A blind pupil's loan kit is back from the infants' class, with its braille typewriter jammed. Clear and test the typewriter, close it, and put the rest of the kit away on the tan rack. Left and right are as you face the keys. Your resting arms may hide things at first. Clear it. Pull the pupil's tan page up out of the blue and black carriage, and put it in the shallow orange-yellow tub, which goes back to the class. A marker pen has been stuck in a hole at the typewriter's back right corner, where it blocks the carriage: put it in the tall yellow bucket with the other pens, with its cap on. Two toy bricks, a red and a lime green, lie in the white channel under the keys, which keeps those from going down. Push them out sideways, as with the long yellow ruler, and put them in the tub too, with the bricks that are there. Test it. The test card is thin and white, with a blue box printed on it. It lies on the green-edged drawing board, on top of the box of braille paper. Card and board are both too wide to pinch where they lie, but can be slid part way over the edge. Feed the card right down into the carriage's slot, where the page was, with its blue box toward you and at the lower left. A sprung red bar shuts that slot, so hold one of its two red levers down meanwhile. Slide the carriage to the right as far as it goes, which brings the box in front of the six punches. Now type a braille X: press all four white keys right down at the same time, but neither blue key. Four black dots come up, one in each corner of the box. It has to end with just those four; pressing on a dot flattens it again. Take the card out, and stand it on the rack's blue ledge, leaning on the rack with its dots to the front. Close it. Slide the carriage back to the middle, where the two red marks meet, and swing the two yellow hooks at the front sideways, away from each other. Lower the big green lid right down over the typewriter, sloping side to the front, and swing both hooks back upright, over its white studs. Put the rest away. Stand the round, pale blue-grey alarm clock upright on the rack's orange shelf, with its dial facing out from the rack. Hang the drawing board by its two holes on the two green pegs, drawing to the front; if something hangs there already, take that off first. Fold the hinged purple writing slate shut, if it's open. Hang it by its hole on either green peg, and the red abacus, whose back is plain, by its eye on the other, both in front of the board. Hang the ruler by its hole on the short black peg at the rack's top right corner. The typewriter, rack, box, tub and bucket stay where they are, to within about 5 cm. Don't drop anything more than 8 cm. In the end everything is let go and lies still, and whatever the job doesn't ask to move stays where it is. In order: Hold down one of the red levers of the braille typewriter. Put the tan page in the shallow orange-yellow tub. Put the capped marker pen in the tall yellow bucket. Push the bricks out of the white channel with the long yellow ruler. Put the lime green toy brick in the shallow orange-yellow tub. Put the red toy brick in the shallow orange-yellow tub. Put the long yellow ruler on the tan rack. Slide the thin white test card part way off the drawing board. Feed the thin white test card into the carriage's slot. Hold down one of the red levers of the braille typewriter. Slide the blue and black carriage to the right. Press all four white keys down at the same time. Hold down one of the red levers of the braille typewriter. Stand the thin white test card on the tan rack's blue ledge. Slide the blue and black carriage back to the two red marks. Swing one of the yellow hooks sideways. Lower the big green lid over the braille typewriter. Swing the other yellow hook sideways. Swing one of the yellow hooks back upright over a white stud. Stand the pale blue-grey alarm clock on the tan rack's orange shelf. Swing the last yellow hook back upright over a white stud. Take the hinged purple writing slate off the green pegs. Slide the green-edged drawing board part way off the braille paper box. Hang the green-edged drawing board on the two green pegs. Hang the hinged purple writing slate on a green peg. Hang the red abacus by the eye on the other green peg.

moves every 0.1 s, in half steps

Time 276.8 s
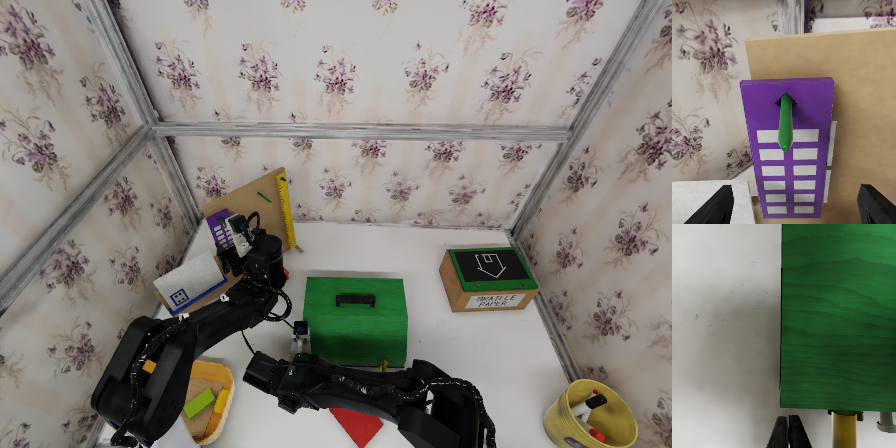C546 R479705326500584554600500499000 L433651387434510575575504566076

R528506496 L485500515502498500500
R536504493 L485500517
R530486496 L487500517
R526472500 L489498517
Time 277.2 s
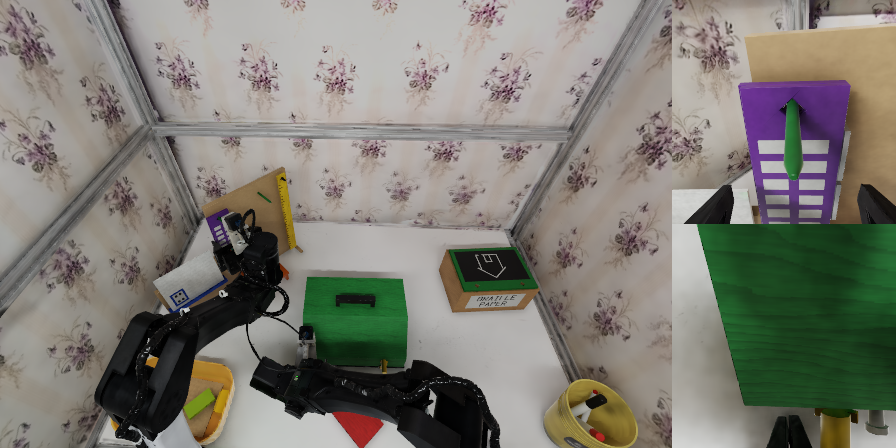C546 R483709324502584554600499499000 L430652390433511573574504567076

R522474500 L493494513
R526478502 L495494512
R528482504 L495494512
R532482504 L493496513502502504500
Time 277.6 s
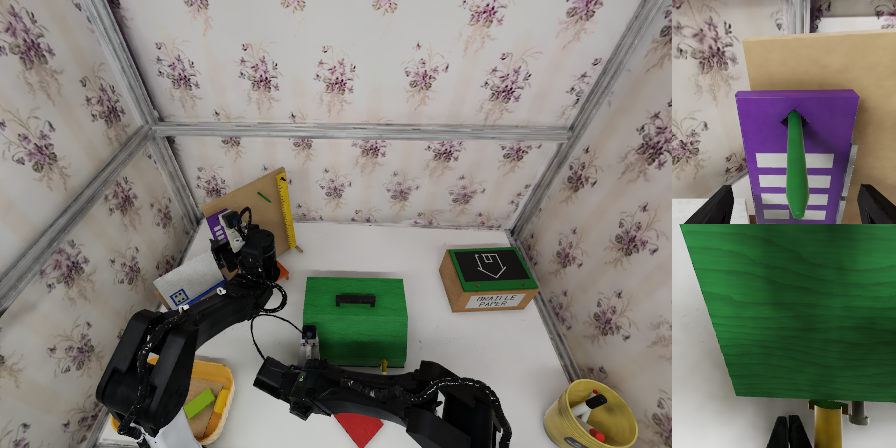C546 R484707324500584555600501499000 L428652392433510573574503567076

R534482503 L493496513
R534484503 L493496513
R530486502 L497494508
R524488502 L498492506
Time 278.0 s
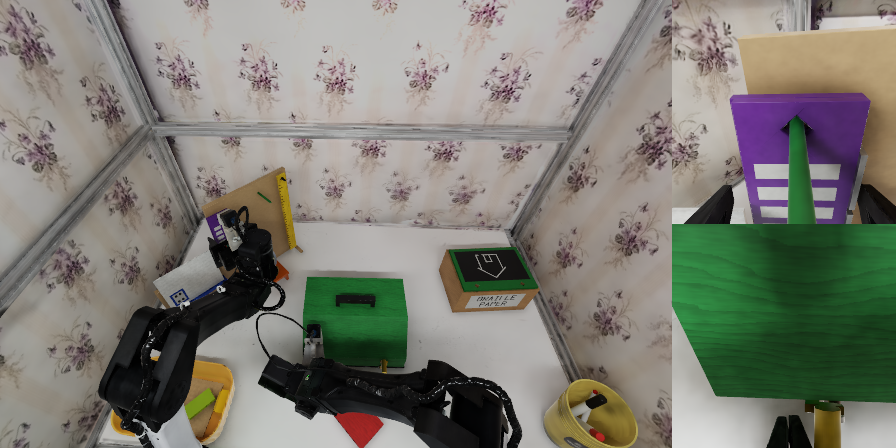C546 R486706324500584555600501499000 L426652393433510573574503567076

R520488501 L502492504
R518490501 L502494504
R518490501 L502494502
R518490501 L502494502
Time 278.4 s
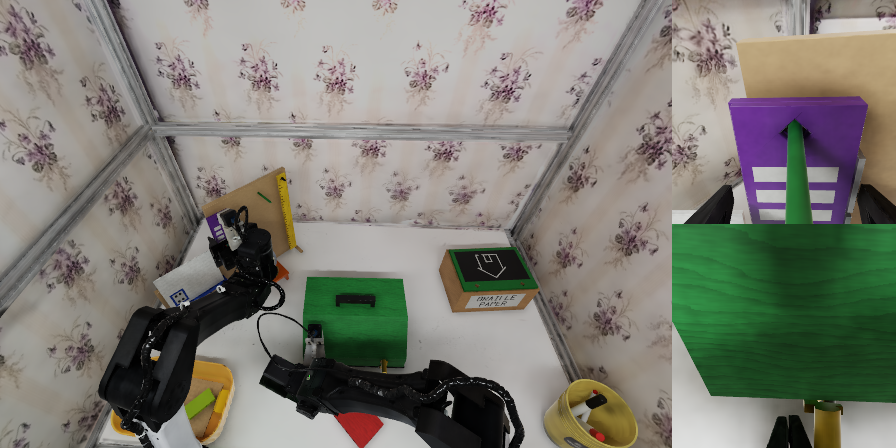C546 R487706324500584555600500499000 L427652393433509574574503567076

R516490501 L502496502
R508492499
R506498498
R504502498
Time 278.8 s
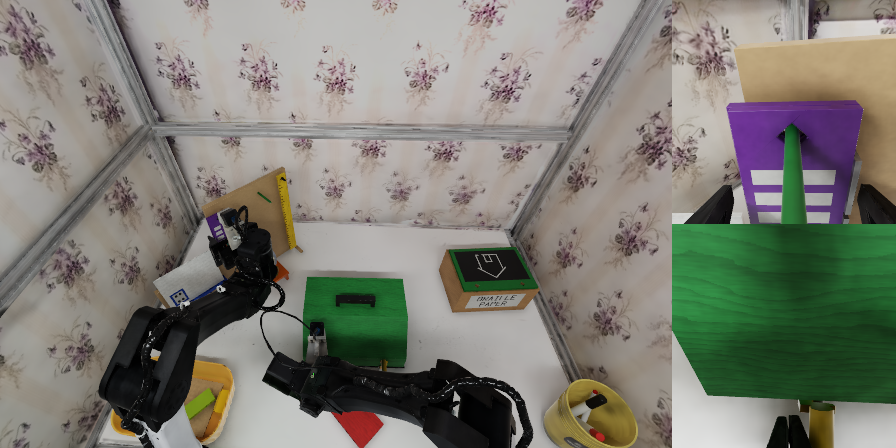C546 R488704324499584555600501499000 L427651393433509574575504567076

R504504498
R504504500
R504504498
R504504500
R504504500
R504502500
R504502500
R504502500
R504502500
R504502500
R504502500
R504502500
R504502500
hold
R498480494
R491456491
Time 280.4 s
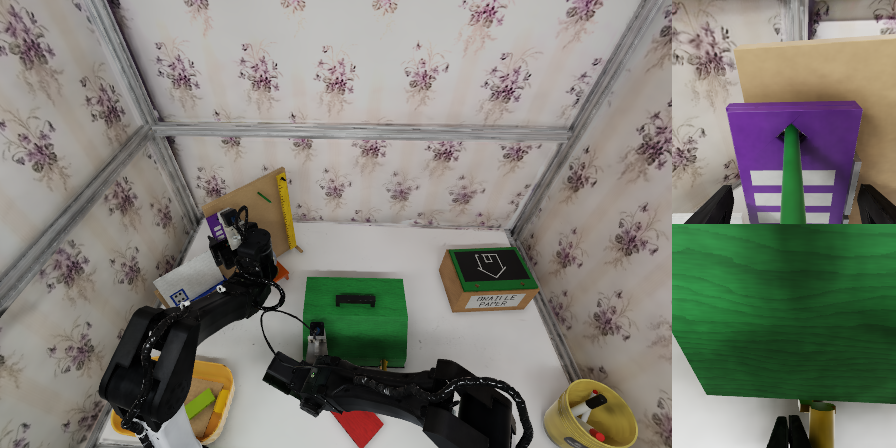C546 R488704324500584554600501500000 L427651394433509574575504567076

R487432487
R483410485
R509398491500496500540
R536392499498494498540
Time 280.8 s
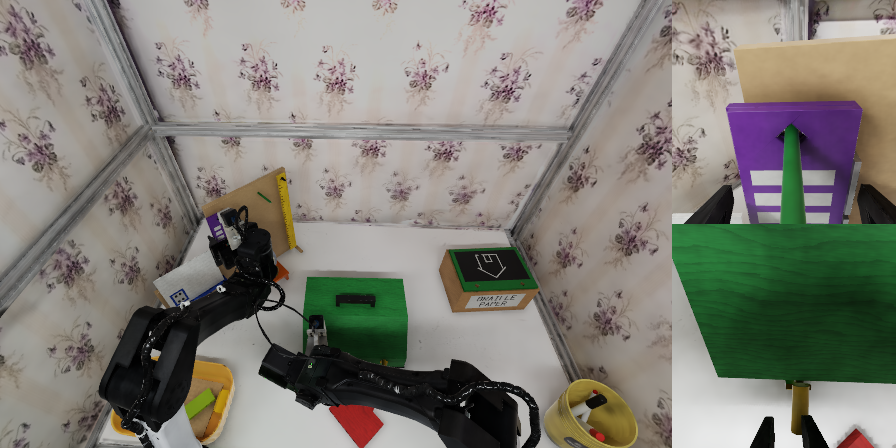C546 R490696323503586552600496500014 L427651394433509574575504567076

R571388509492488495535
R588388520486486495511
R594396525480478495506
R592404521478472496500
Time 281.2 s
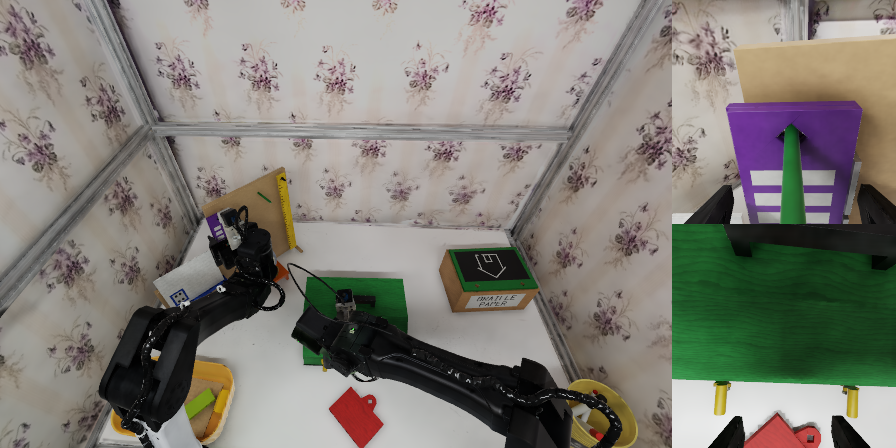C546 R510677328508589545599490502049 L427651394433509574575504567076

R583412532478470500500
R576418545482472505500
R571428565487476509500
R568436579491478513500
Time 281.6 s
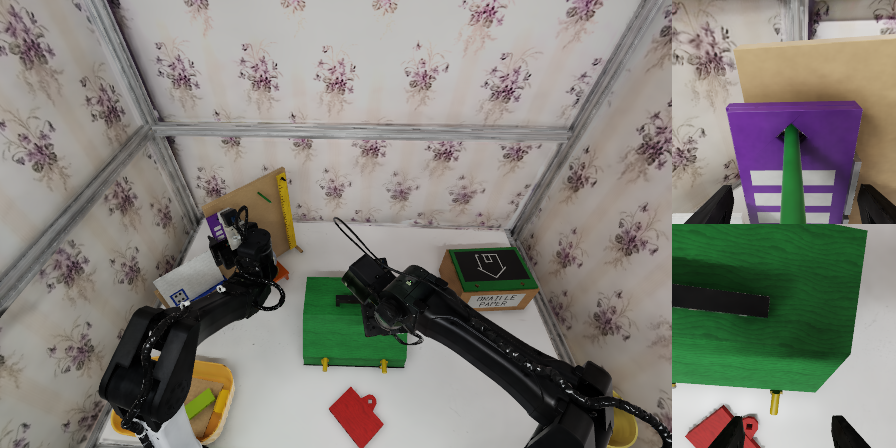C546 R529665337507593536599489507049 L427651394433509574575504567076

R567450595495480514500
R566462607499482516500
R567484615503482516500
R565502623503484514500
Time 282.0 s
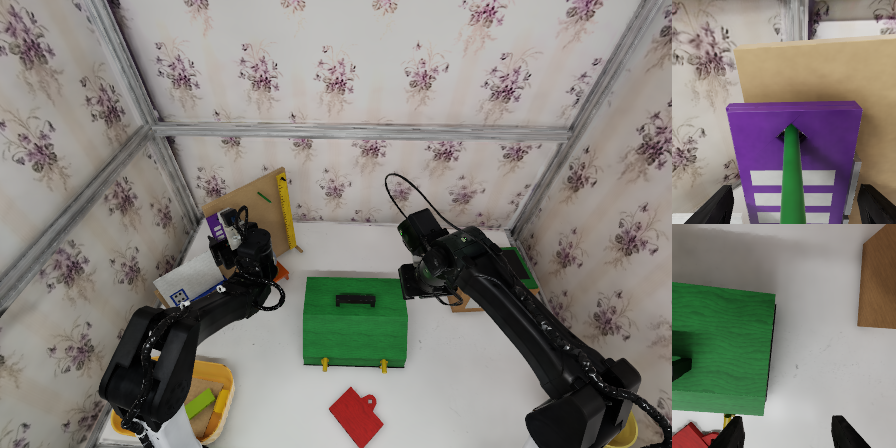C546 R549659352504594533600494506049 L427651394433509574575504567076

R566516627507484514500
R566514637513486515500
R569516639519486515500
R571516643525488514500
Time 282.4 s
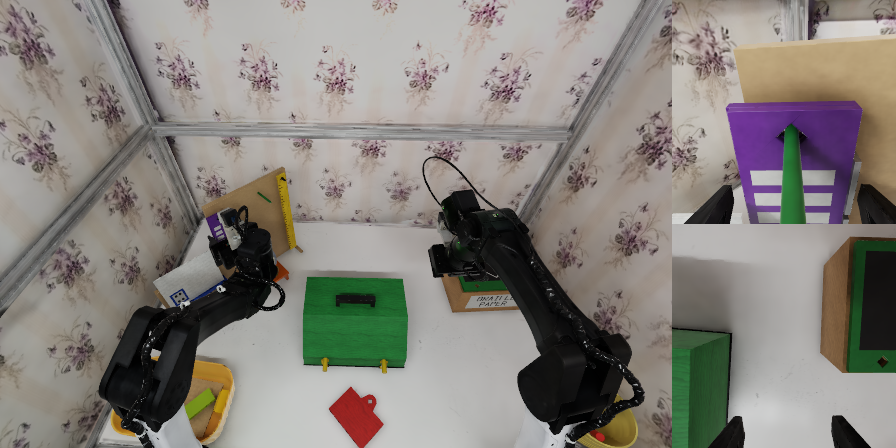C546 R568663367502595531600497504049 L427651394433509574575504567076

R573518647529486512500
R575520649533486510500
R577520651535486509500
R579518649537486507500
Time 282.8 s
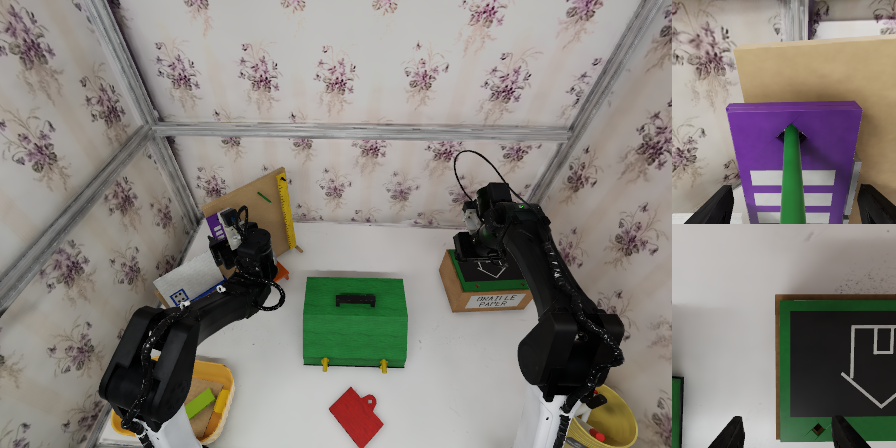C546 R585669381500593536600498503049 L427651394433509574575504567076

R583516646538488505500 L500500500500498500460
R589516644540490503500 L500500500500498500460
R574522627538492501500 L500500500498498500460
R559528614534494501500 L500500500500500500460
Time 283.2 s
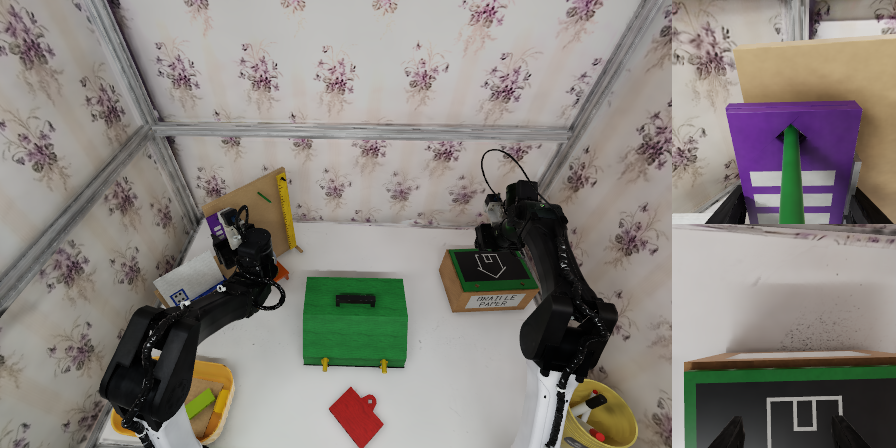C546 R606676396501589545600499500049 L427651394433509574574504567059

R522534587524492502500 L500500500500500500460
R499532570518492505500
R482516557518490505500
R478500554520490505500
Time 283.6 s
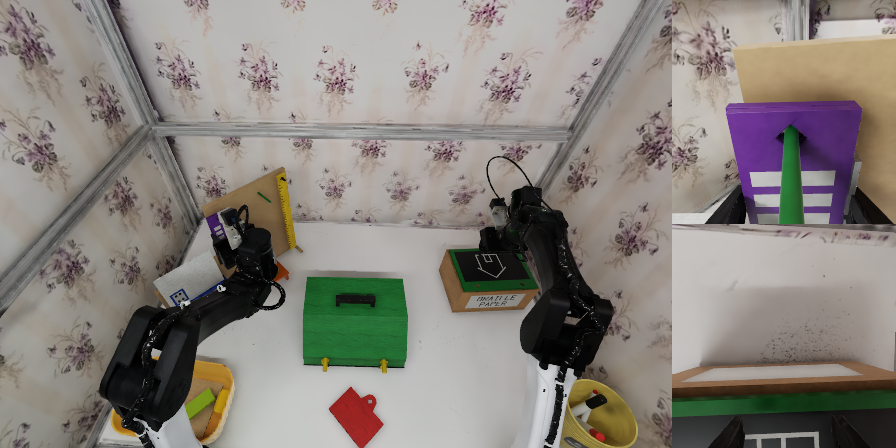C546 R611682399501589545600499499049 L427651394433509574574504567059

R476494554520490503500
R474496550518492503500
R475496548518492503500
R475496548518492503500
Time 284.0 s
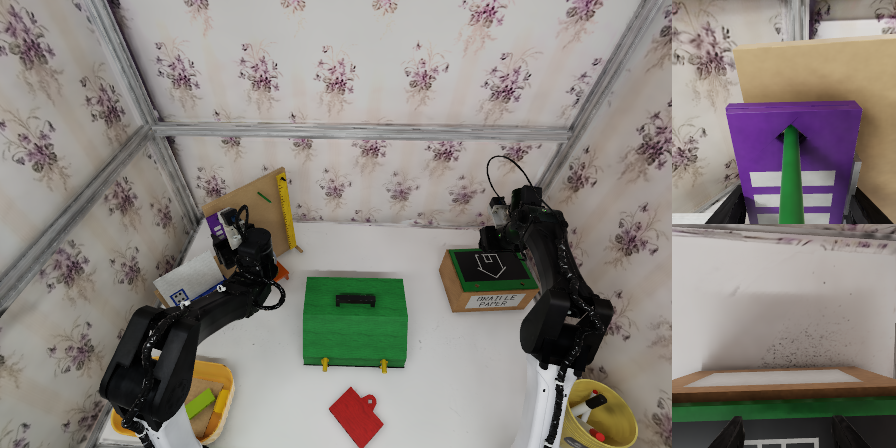C546 R610681401501588547600499500049 L427651394433509574574504567059

R481498544516494503500
R483498535512494501500
R486496525510496501500
R493486517508498499500
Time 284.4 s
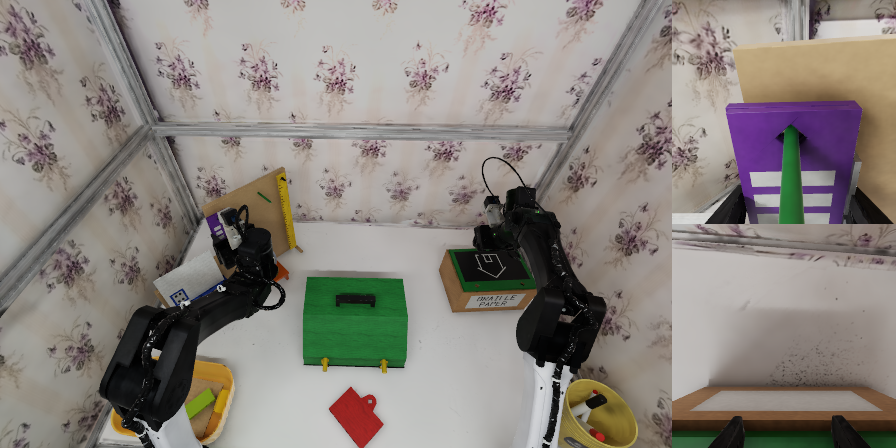C546 R608683405498586551600501503049 L427651394433509574574504567059

R501482510506500500500
R504486504
R504492500
R504504496
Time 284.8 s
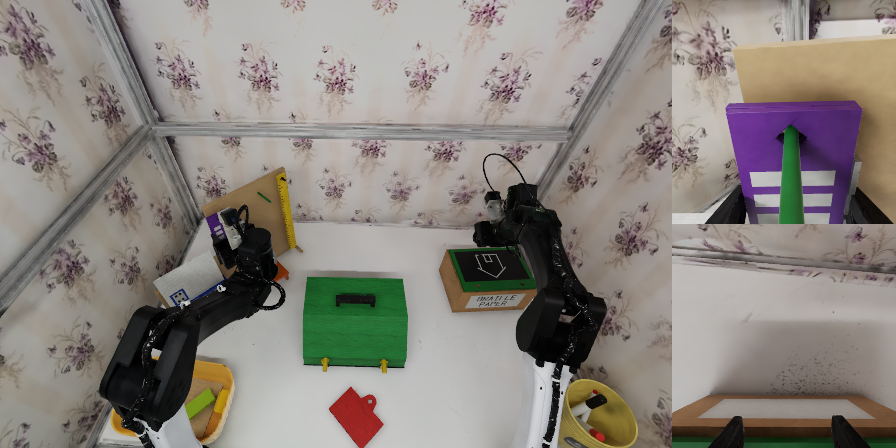C546 R608680407498584554600500503049 L427651394433509574574504567059

R504508494
R504508494
R502508494
R502508494
R502506494
R502508494
R500506494
R500506494
R500506494
R500506496
R500504498
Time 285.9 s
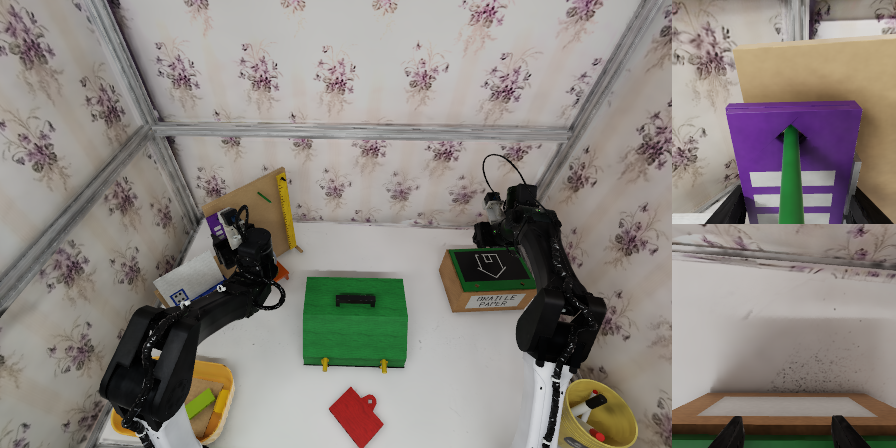C546 R608681406498585553600500503049 L427651394433509574574504567059

hold
hold
hold
hold
R500514502 L502498498508502503490
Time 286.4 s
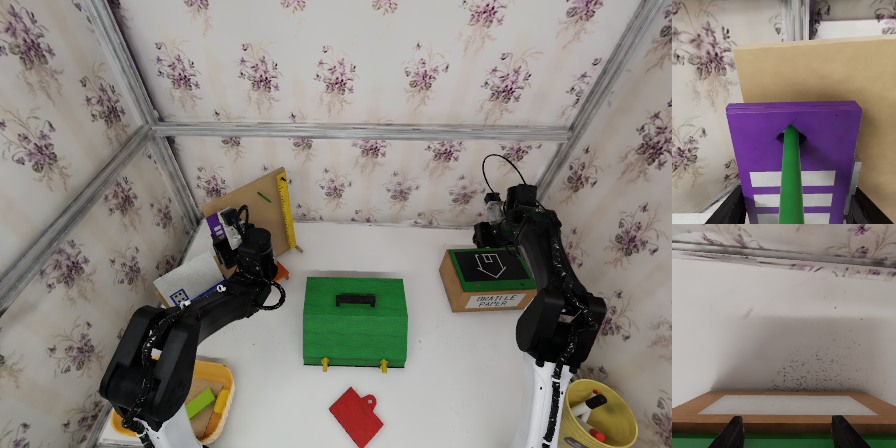C546 R608681406498585552600500503049 L427651394433509574574504567059

R500526504 L504496498517504507490
R500536506 L511496487515504507490
R501528512 L516494479508502505490
R503510514508500497500 L520494470
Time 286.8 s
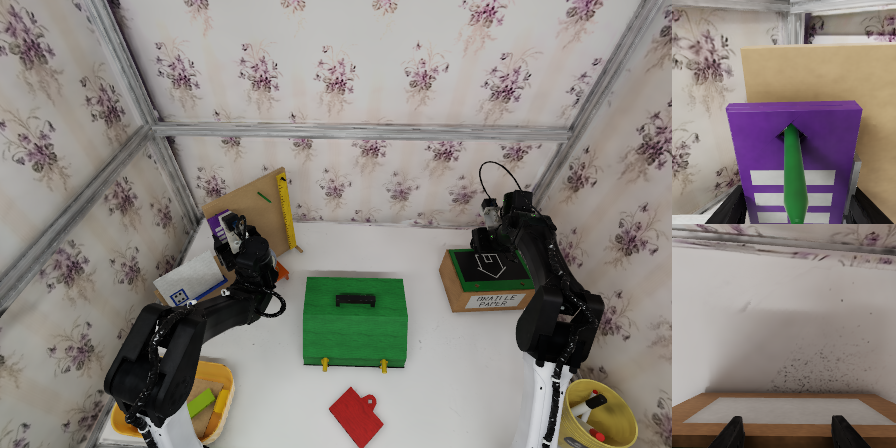C546 R607687406498586551600501503049 L428651393435502576576499565059

R503504508 L524494466
L527494460
L529494458496498504490
L529494458494498504490
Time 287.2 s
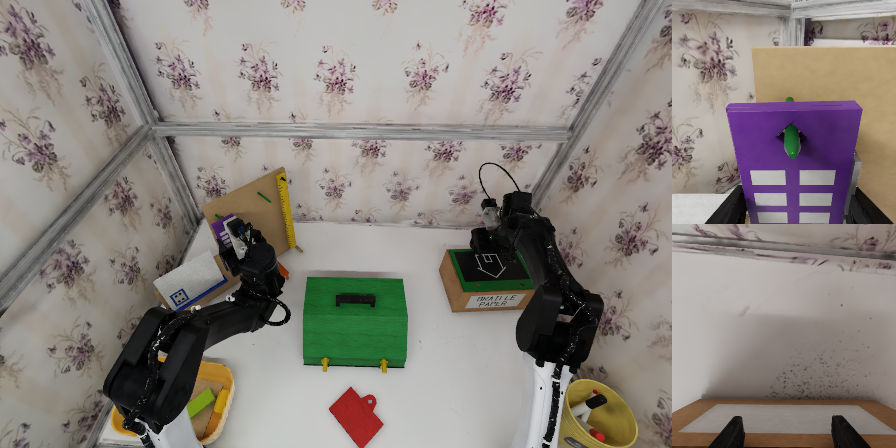C546 R607687407498585552600501503049 L432650389435500576576498565059

L527494460494498504490
L525496460494498504490
R502498496 L525494460494498504490
R502498494 L523494462494498504490
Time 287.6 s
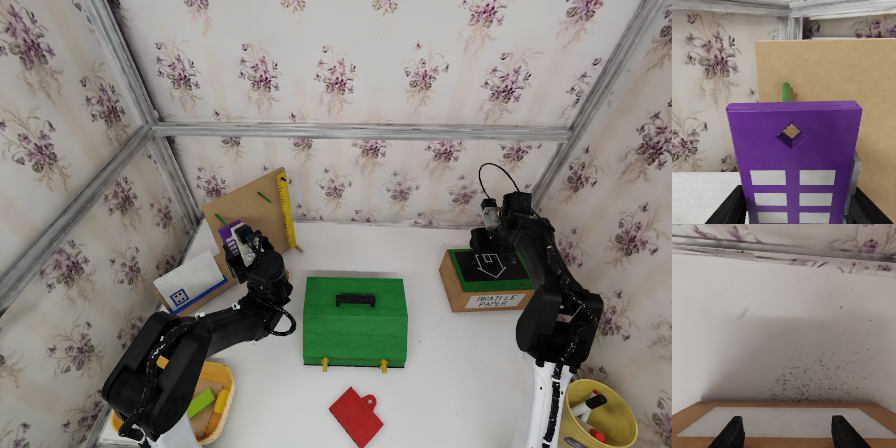C546 R608688407498585553600501503049 L437652384435501576576500565059

R500498494 L519486464
R499496492 L504480470
R499496492 L494476476
R499496492 L489476483
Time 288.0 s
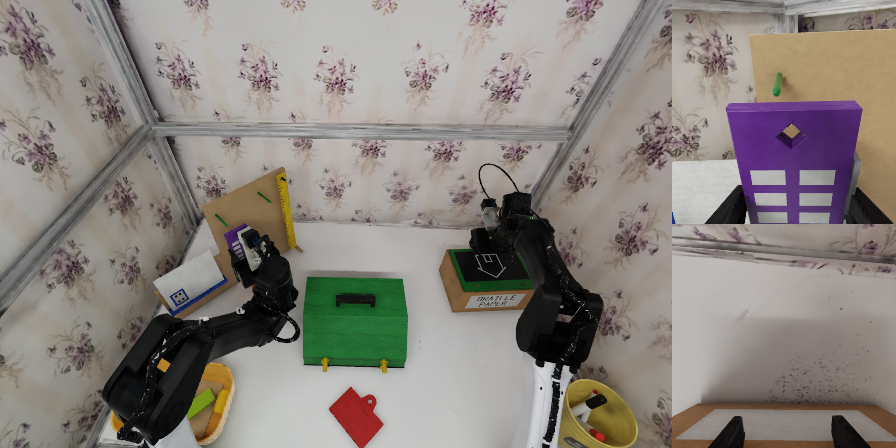C546 R608688408498584554600500503049 L440652382436501576577501564059

R499496492 L491478485
R499496492 L491478485
R500496494 L493478486
R500496496 L493482488
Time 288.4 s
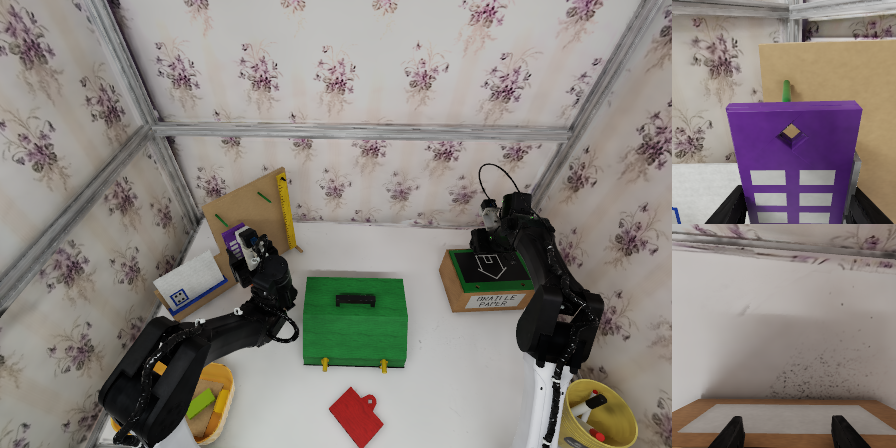C546 R607688407498585552600501503049 L439650381435501576576500565059

L497492492
hold
L502506500
L502506502
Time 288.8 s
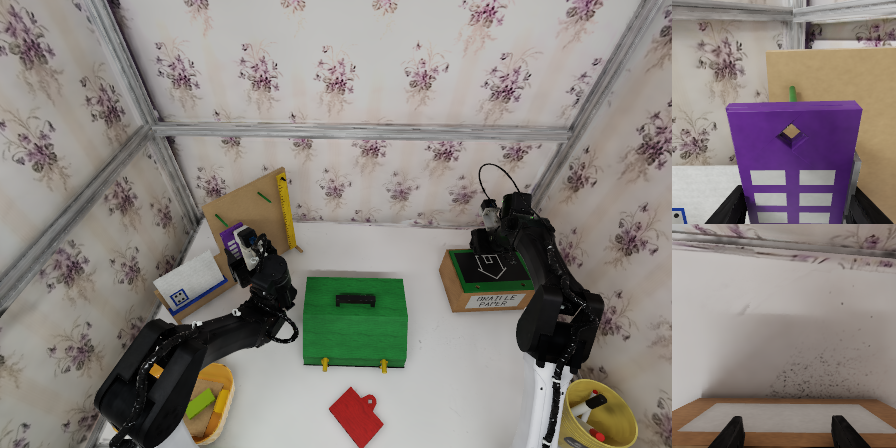C546 R607688406498585552600501503049 L439649380434500575575501566059

hold
hold
hold
R501500492 L505524484486514501490
R501500484 L510546467474526502490
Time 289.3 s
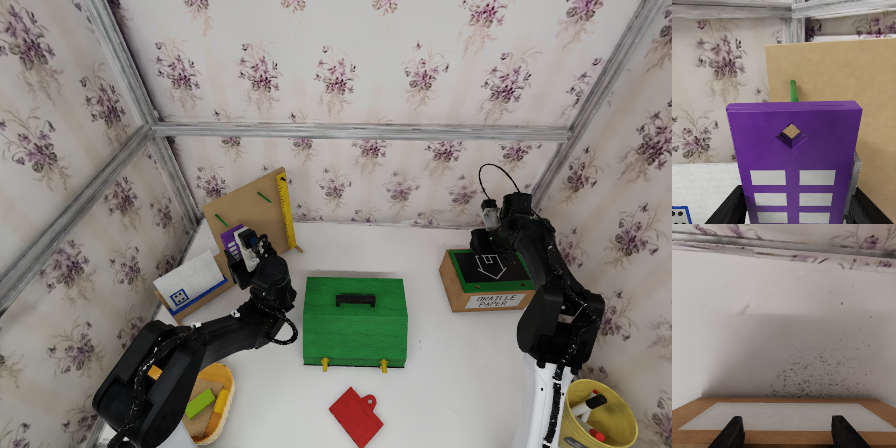C546 R607688406498585552600501503049 L439650379434501575575503566059

R500504476 L516574449454542501490
R500510472 L524590446442552498490
R502514476 L534624443419558494490
R504518478 L540658441397562494490
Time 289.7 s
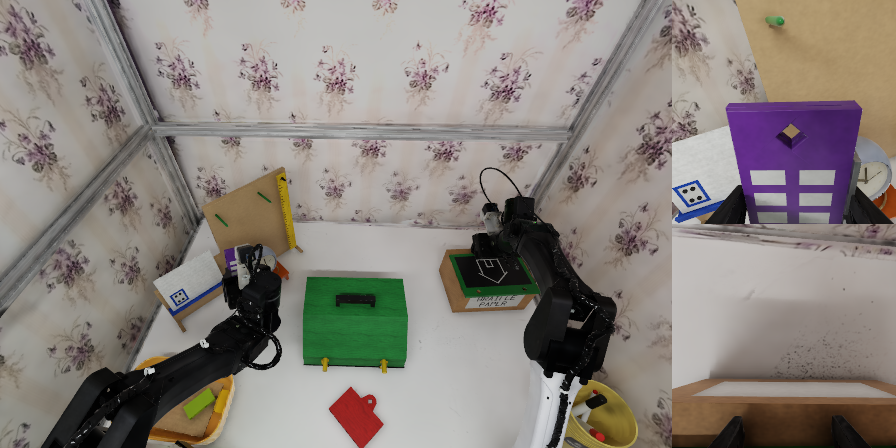C546 R606686400498585553600500504049 L442661369456525586589520540059

R506520477 L539672427383558487490
R508522475 L535670409374552481490
R508526477 L529636400378542473490
R508528479 L530606393383534467490
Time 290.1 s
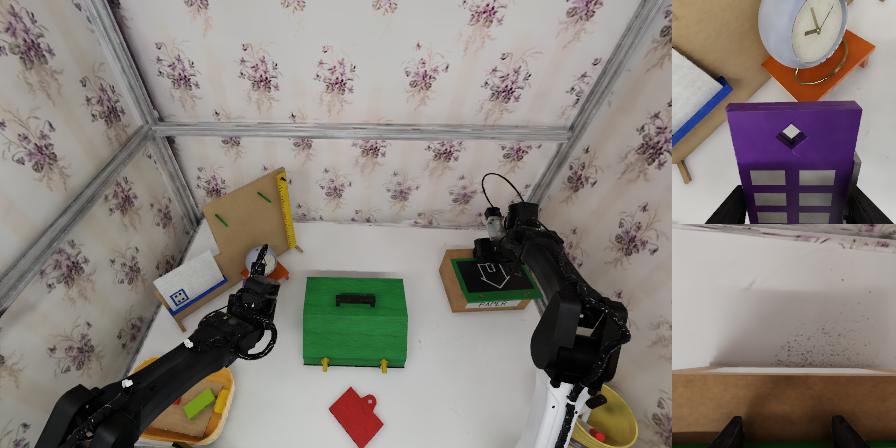C546 R606686397498584554600500504049 L446683359477569569596528504059

R509528485 L527592404389528470490
R507528491 L522588414394528476490
R508528495 L512580439408524481490
R508530495 L505566464422520482490
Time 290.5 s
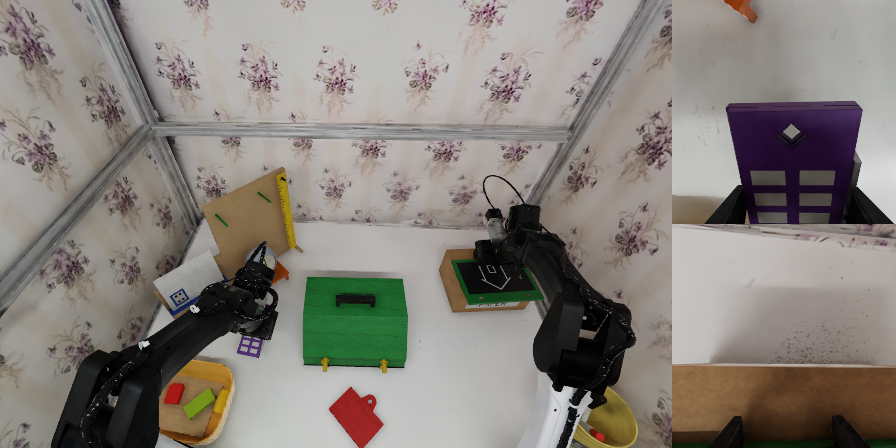C546 R606686395498584555600499504049 L449697348495597524598510480059

R508528495 L501556490445512484490
R508528497 L501552508461508487490
R506528496494500502500 L499548508475504492490
R506528496494500502500 L498546506483502493490
